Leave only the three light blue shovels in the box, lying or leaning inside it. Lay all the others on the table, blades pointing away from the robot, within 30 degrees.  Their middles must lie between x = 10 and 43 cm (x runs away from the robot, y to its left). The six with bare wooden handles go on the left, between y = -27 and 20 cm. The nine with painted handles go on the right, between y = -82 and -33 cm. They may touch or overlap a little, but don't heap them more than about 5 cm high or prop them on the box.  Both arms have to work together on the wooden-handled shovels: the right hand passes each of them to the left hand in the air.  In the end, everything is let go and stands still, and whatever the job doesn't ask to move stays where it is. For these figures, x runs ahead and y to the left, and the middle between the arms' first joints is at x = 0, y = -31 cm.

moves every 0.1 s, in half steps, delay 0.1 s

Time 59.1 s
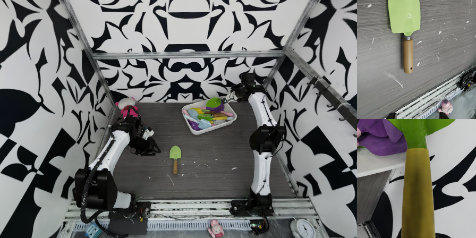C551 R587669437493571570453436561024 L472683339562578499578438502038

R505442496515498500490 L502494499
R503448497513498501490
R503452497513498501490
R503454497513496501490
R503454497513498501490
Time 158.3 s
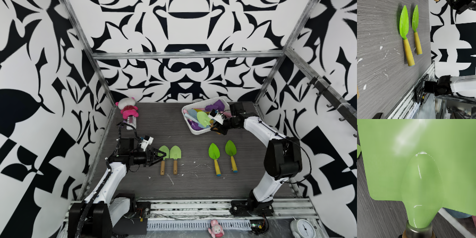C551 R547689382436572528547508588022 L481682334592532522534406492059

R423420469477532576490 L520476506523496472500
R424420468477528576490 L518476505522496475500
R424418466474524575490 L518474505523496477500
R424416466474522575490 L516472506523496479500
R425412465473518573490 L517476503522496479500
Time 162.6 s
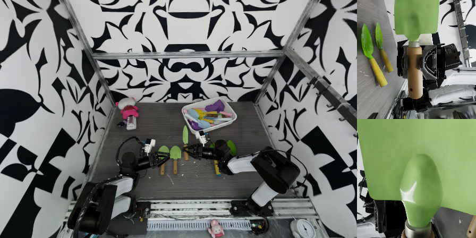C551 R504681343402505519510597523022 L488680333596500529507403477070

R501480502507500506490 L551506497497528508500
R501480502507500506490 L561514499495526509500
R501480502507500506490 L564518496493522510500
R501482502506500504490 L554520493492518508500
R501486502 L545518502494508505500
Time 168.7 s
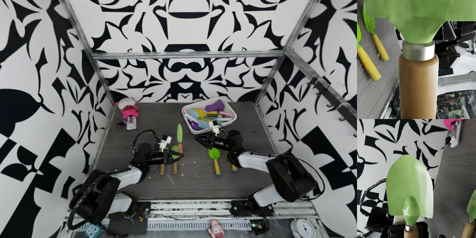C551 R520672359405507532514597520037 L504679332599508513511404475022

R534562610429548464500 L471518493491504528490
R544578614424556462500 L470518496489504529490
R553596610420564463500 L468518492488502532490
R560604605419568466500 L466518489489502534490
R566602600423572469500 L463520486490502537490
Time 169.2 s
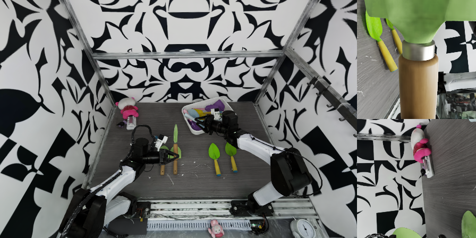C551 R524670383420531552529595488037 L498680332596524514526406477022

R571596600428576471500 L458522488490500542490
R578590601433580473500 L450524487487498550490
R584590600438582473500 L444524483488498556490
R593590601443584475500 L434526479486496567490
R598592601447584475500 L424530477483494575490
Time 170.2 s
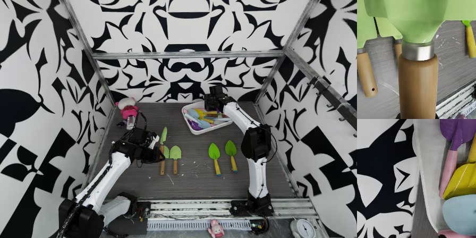C551 R544679429481567571508573433037 L478685331553583517585448488022

R527562488477510493500 L401538479482486591490
R519558483480508494500 L401544479483482591490
R513554485480508494500 L401548480485480590490
R513552485482506495500 L415560485487480589490
R512552488482506495500 L425574490489480588490
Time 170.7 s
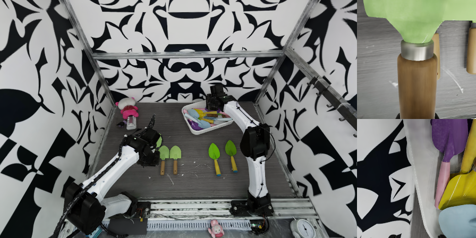C551 R547681430484570570507571430037 L465693329505599511600496493023

R513556485482506495500 L439578490493484567490
R513556485482506495500 L448574491496486545490
R511556486482506495500 L461554496502488525490
R511556486482506495500 L475544502503490516490
R513556485482506495500 L481538502501492513490
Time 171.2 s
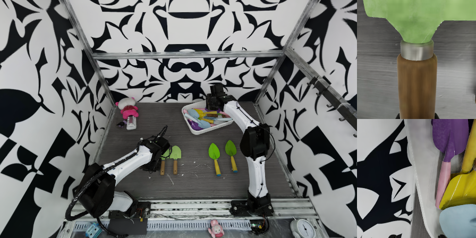C551 R547680430484570570507571430037 L458708327476597508597525497023

R513556485482506495500 L482534499499494512490
R511556486482506495500 L481520496499494512490
R513556485482506495500 L482510493497494512490
R511556486482506495500 L481504491495494513490
R511556486482506495500 L479504487493496514490
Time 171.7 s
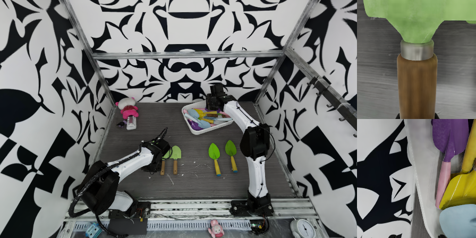C551 R547680430484570570507571430037 L459712329476596511597524499023

R513556485482506495500 L476504486493496514490
R513556485482506493500 L477502488493496514490
R513556485482506495500 L476504486493496514490
R513556485482506495500 L478504486492496512490
R511554486482506495500 L478504486492496512490
R511554486482506495500 L477502484492496512490
R511554486482506495500 L477502484490496513490
R511554486482506495500 L477504484490496513490
R511554486482506495500 L477502484490496513490
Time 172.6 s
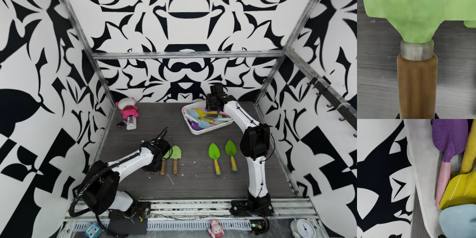C551 R547681430485570569507571430037 L459712329476596511597524500023

R510550489484504494500 L477502484490496513490
R509536491489504496500 L477502484490496513490
R506516495495502498500 L477502484490496513490
R504500498 L477504484490496513490
R504500498 L477502484492496512490
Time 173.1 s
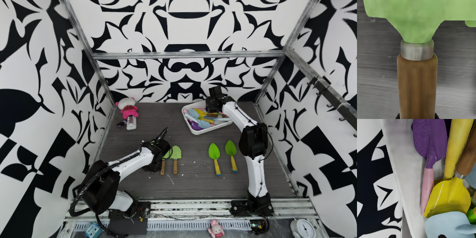C551 R548687428487575565507566425037 L459713329475596510597525500023

R504500498 L482498488495496509490
L484498489497496508490
R504500498 L486498489497498508490
L486498489496498506490
R504500498 L486498489494498507490
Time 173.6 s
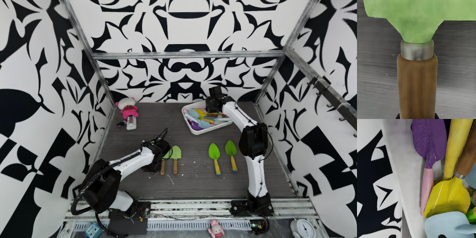C551 R548687428487575565507566425037 L458713329473596510596527500022

L486498489494498507490
R504500498 L486498489494498507490
L489498490496498506490
L489498490496498506490
R503520507 L489506490496498506490
R503538516500502500500 L489516490496498506490
R503564531502504499500 L490526491496498506490
R500588544503506501500 L490534493496498506490
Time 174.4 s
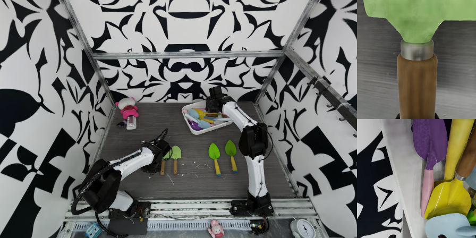C551 R549688429488575565506566425037 L457714328472596508596528500022

R497598547504506500500 L493536499
R496590554504504500500 L496524500
R495572557507504501500 L496512502
R495550562508502503500 L496504502
R494524555510502502500 L495502498
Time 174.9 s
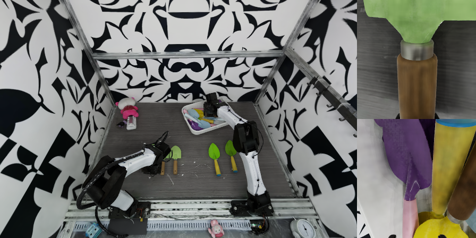C551 R548708436491577563505564423037 L457719328471596507596529499022

R493510549510500502500 L492502497
R493508538508500503500 L491502495
R496516530 L491502495
R496524521 L491502495
R498526516 L491502495
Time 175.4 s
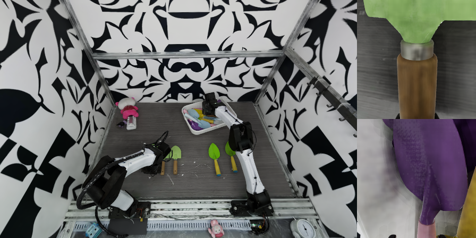C551 R547711445490573567503568426037 L457719328472596508596529500022

R498524514 L491502495
R497520512 L494502496
R497520512 L494500496
R498520510 L496500495
R496518506 L497500497
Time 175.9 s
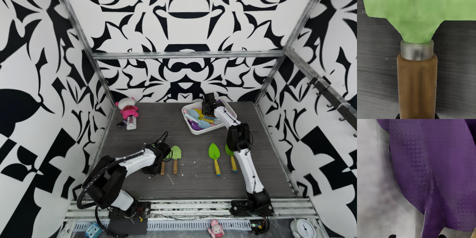C551 R547714448491573567503568427037 L457719328471595508596529500022

R497514503 L496500495
R496514500 L497500497
R496512500 L496500495
R496512500 L497500497
R496512500 L497500497
R496512500 L497500497
R496512500 L497500497
R496512500 L497500497
R496512500 L497500497
R496512500 L497498497
R496512500 L498498496
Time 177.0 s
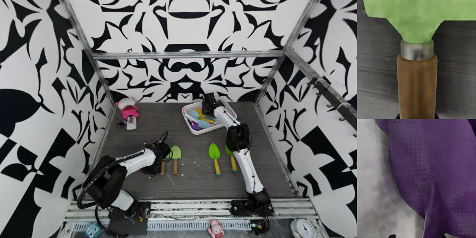C551 R548715448491573567503568427037 L456719328470595508595530500022

R497512497 L498498496
R497510497
R497508497
R497508497
R497508497
R495508498
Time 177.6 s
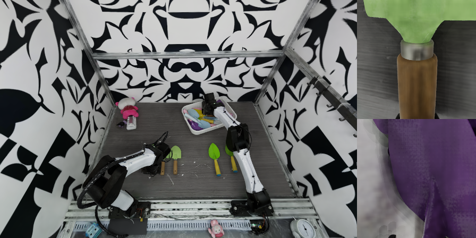C551 R548715449491573568503568427037 L456719327470595507595530500022

R495508498
R497508497
R496506495
R496508495
R496508495
R496508495
R496508495
R496506495497498499463
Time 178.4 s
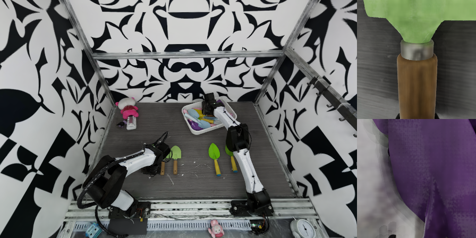C551 R548715449491573568503568427037 L456719327470595507595530500022

R496508495497498499463
R495502502502498499484
R495496504504498500484
R495496504504498500484
R495496504
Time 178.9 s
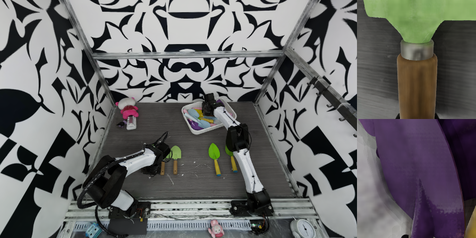C551 R548717448491575566503566425017 L456719327470595507595530500022

R497498503
R497498503
R497498503
R496498502
R496496502
R496498502
R496498502
R496498502
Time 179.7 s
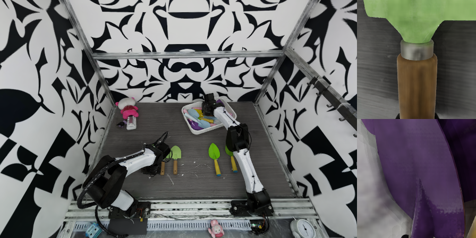C551 R548717448491574566503567426017 L456719327470595507595530500022

R496498502
R498498501
R498496501
R498498501
R496496502
R496498502
R496496502
R496496502
R496496502
R496496502
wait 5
R500478504504500500490 L501498502502500499517
R500458504507500501490 L500494500502500499517
R500428509512500503490 L504480500502500499514
R499400512519500504490 L508468499
R498384514522500505490 L509466496
R498350501519500504490 L515448495496500491500
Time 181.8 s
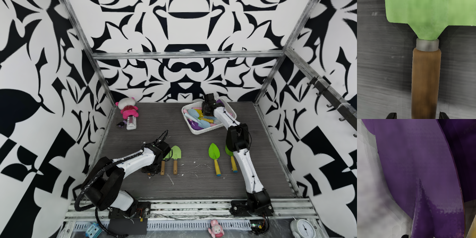C551 R548716448491574566503567426017 L457716329471595509596529501038

R497354503519500504490 L509462490493500494500
R500332489518500505490 L513446490492500486500
R500352491518500505490 L511466484488502488500
R503354472510500502490 L511470484488502479500
R506364454503500501490 L511474486487504471500
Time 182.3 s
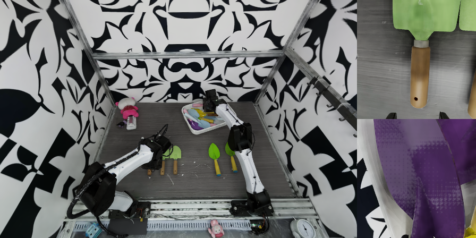C551 R548701447490571570503570429017 L460705330477597511597522503038

R505384443497500499490 L514476487488504468500
R502408455 L524470494489508461500
R499428472 L530468498489510455500
R497446484 L531466501488510448500
R499452487 L536464502490510443500
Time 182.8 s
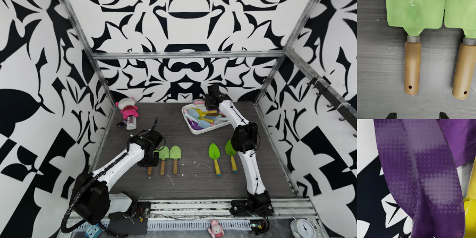C551 R549693441490574567504568426017 L460699331499600508600501505038

R499450492505502502490 L540464502492512442500
R499448492505502502490 L543462503493514440500
R497446493505502502490 L547460507493516440500
R498444495508502503490 L548458509494514437500
R497442497510502502490 L550456513494514437500
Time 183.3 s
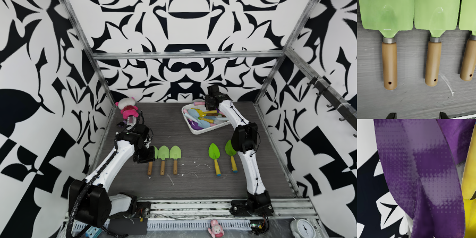C551 R549694440490575565505566425017 L463692333526597505596474505038

R496442500511502504490 L548460514495514439500
R496442500511502504490 L543468509496514451500
R496442500511502504490 L541470508497512460500
R496442500511502504490 L537472510498512466500
R496442500511502504490 L532474512498508470500
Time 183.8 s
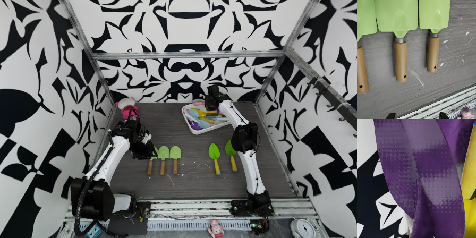C551 R549694440491575565505566425017 L467687336549587502587451503038

R496442500511502504490 L528478514497508473500
R497446499510502502490 L526480510498506475500
R500458500508502503490 L525480511498506475500
R503476501 L525480511498506475500
R503494503 L522484510499506478500
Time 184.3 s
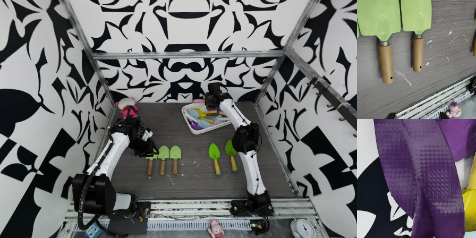C551 R548687439489572568504569428017 L469683338556583501583444503038

R503502503 L520488506500504480500
R503504503 L517492503500504485500
R503504503 L515492504500504485500
R503504503 L515494504499504487500
R503504503 L512494503499504487500
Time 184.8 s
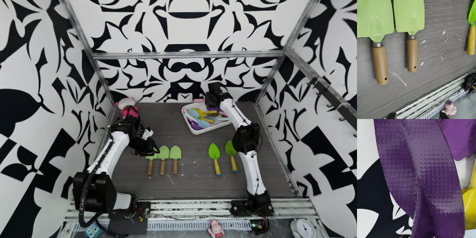C551 R548686439489572569503569428017 L470682338559581500581441502038

R503504503 L512494503499504487500
R503504503 L513494505501504487500
R503504503 L513494505501504487500
R503504503 L513494505501504487500
R503504503 L513494505501504487500
R503504503 L513494505499504487500
R503504503 L513496505499504487500
R502504504 L511496506500502489500
R503504503 L511496504500502491500
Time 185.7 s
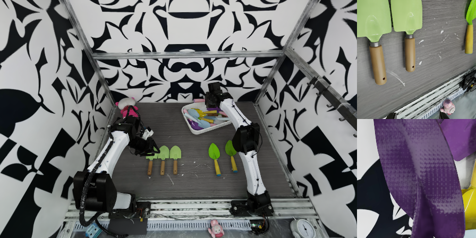C551 R548686439489572569503569428017 L471682338560580499580440502038

R502502504 L511496504500502491500
R502504504 L511496504500502491500
R502504504 L511496504500502491500
R503506503 L511496504500502491500
R503508503 L511496504500502491500
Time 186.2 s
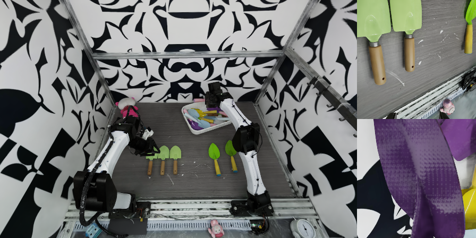C551 R548686440489572569503570428017 L471682338561579499579439502038

R503506503 L508496503501502493500
R503506503 L504498505
R503506503 L502498504
R503506503
R503508503 L500500504
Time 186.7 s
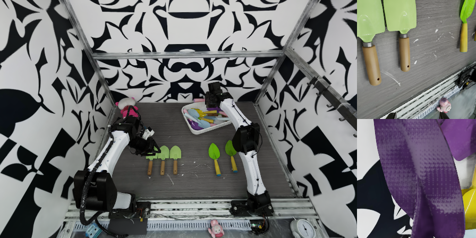C551 R548686440489571569503570428017 L472681338563577499577437502038

R503508501
R500512500
R500512500
R508512492497500497490
R513512485497498497490
R529512457495490494490
R540504432496480491490
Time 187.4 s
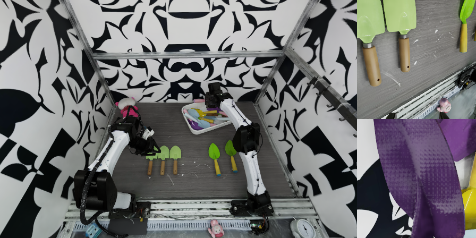C551 R549688438490573568504568427017 L472682339563577499577437501038

R560486408499466487490
R569470399504456485490
R575474388505442482490
R573488378502430479490
R568504369501420478490
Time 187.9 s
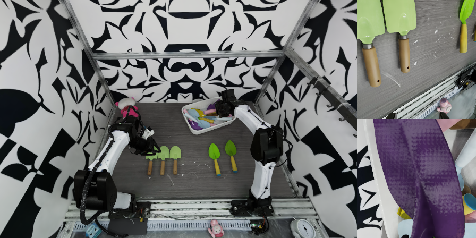C551 R564687416485578560524562425017 L472682339564577499577436501038

R566514363499414478490
R563522356499408478490
R561524352499404478490
R557532343499402483490
R555538338498402486490
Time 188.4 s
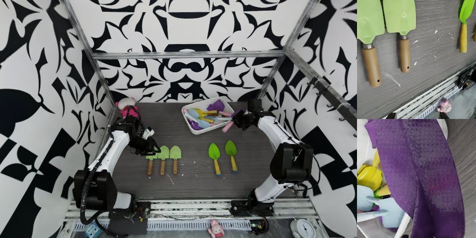C551 R584686390473581552562556445017 L472682339564577499577436501038

R552544332498404490490
R547548330499406494490
R541558331500412500490
R535568333500416504490
R514586365500432509490
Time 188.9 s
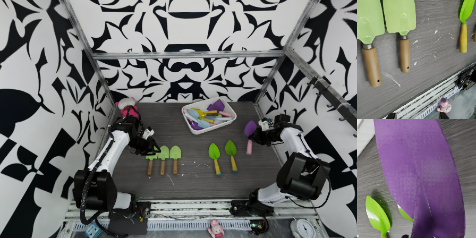C551 R604693362463585537586546478017 L472681339564577499577436501038

R496598397501448513490
R475598434503464516490
R473592459501476517490
R477574482503486516490
R479562492505492515490
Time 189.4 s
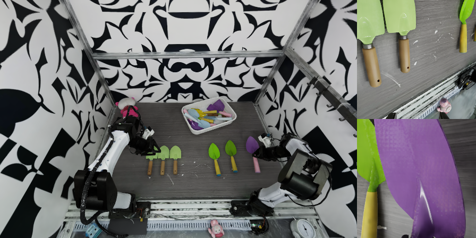C551 R608709347457586527590545499017 L472681339564577499577436501038

R477550493503494516490
R474546490501496517490
R473532488499498518490
R471522484497498519490
R469516483496498519490
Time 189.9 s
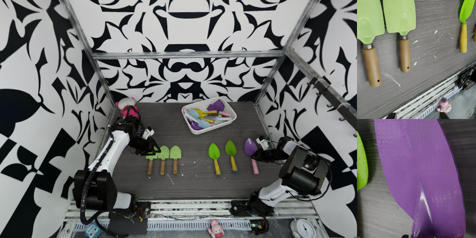C551 R610716348459586528590543502017 L472681339564577499577436501038

R468514482496500521490
R467514480495500522490
R467514480495500522490
R464514479495498522490
R464514479495498522490
R464514479493498523490
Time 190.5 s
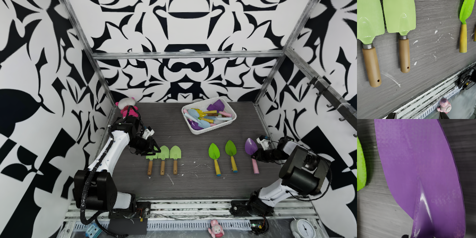C551 R610716348459586529591542503017 L472681339564577499577436501038

R464516479493500523490
R464514479493500523490
R464514479492500521490
R464514479492500521490
R464514479493500523490
R464514479493500523490
R464514479492500521490
R464514479492500521490
R464514479492500521490
R464514479493500523490
R464514479493500523490
R470512481494500520490
R472508482495500518490
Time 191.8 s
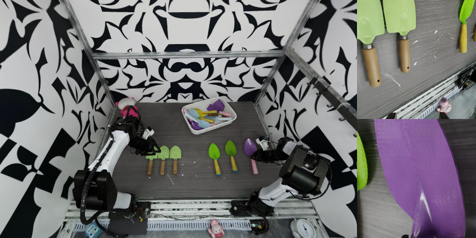C551 R609717348457586529590544503017 L472681339564577499577436501038

R473508484494500516490
R475508483494500516490
R475508483494500516490
R475506483494500516528
R475502483494500516528
R482486480494500516522
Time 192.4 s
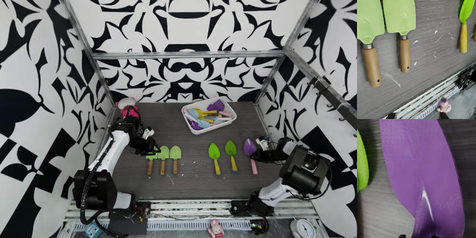C551 R609717348457585529589545503032 L472681339564577499577436501038

R489470476494500516500
R500424485500494509500
R504384500507488501500
R485368535516476491500
R462378556517470484500
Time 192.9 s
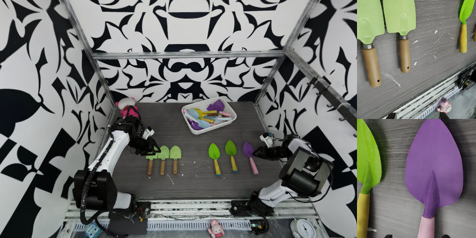C551 R613705350458585532590542506043 L472681339564577499577436501038

R432416578516462477500
R424446591516460471500
R434468602517462464500
R447480618520464456500
R458496632520464452500
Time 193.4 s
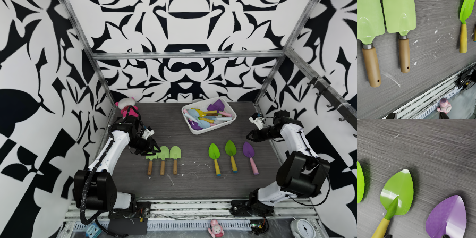C551 R599687369466587536590519539043 L472681339564577499577436501038

R463506639518464448500
R468512644518462446500
R470512645519460445500
R470516645516462447500
R471520640512464449500
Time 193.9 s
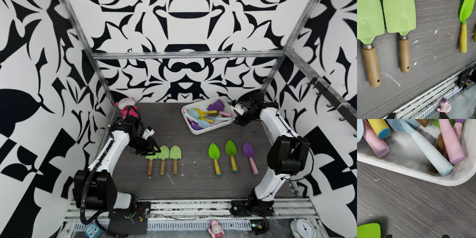C551 R589685398484589542577485562043 L472681339564577499577436501038

R475524621507472457500
R481530594501478467500
R492534552492488477500
R499532527490494487500
R501532502488496492500
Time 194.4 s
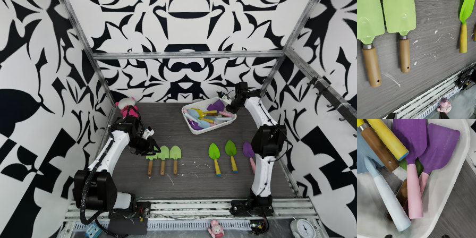C551 R583685421496587549561463570043 L472681339564577499577436501038

R499532494488496497500
R499532492488498497500
R498532495490498498500
R496532495490498498500
R496534495491498500500
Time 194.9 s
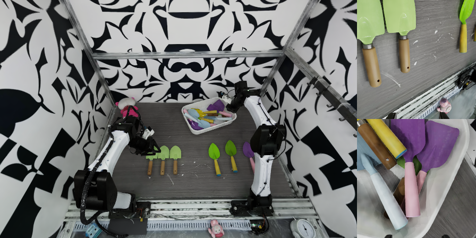C551 R584685422497588548560463571043 L472681339564577499577436501038

R496534495491498500500
R496534495491498500500
R496534495491498500500
R496534495491498500500
R496532495491498500500
R496528495491498500500
R496518495494498501500
R496508495
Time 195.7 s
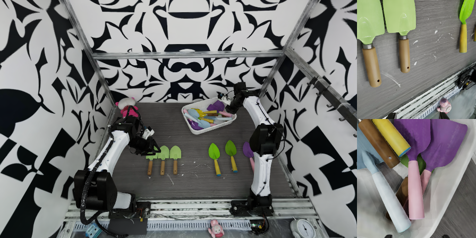C551 R583688422498589546559465572043 L472681339564577499577436501038

R497500497
R497500497
R497500497
R497500497
R497500497
R497500497
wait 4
